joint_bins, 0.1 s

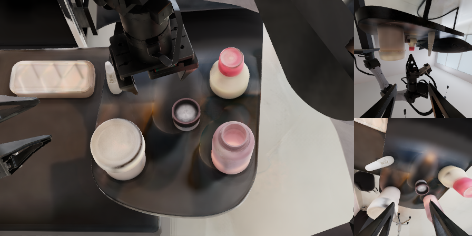R joints 29 119 86 -59 1 31, 333 -46 717, -2 -2 -100, -3 -100 2, 65. L joints 14 131 68 -64 78 -53, 323 137 729, 10 -98 -18, 99 11 -2, 59. Camera -5 9 1328, 40 -9 -91, -32 -95 -5

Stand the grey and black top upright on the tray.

127 126 117 137 128 118 184 128 128 128 128 128 128 168
